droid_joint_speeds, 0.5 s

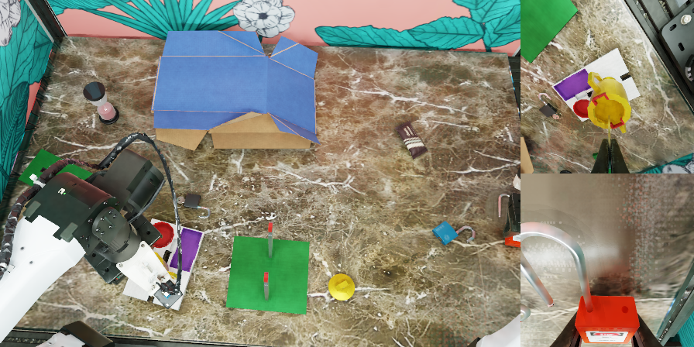R joints -28 116 77 -61 3 -20, 280 -464 24, -19 3 -98, -13 -99 -1, 39. L joints -26 69 60 -81 0 105, 160 229 160, 1 0 -100, -76 65 0, 2. Camera -3 3 873, 41 5 -91, 6 -100 -2

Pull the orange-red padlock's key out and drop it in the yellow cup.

[-0.01, 0.03, -0.01, 0.03, 0.00, 0.01, 0.70, 0.01, 0.00, -0.23, 0.14, 0.00, 0.00, 1.00]
